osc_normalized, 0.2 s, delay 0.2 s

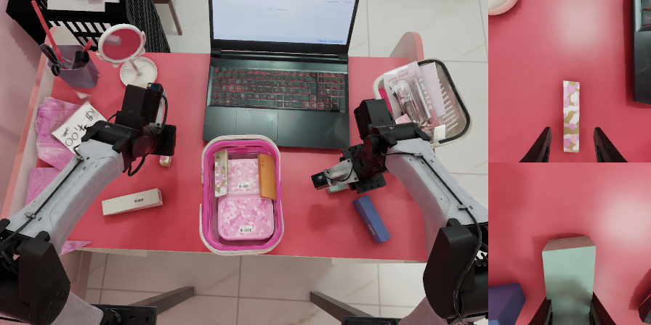R 350 -227 24, -4 9 -99, 95 32 0, 33. L 421 215 70, 38 -3 -93, -9 -100 0, 43. Camera 144 -8 844, 27 4 -96, 4 -100 -3

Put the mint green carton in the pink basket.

[-0.063, 0.088, 0.236, -0.004, 0.022, -0.056, 0.41, 0.000, 0.000, 0.000, 0.000, 0.000, 0.000, 0.09]
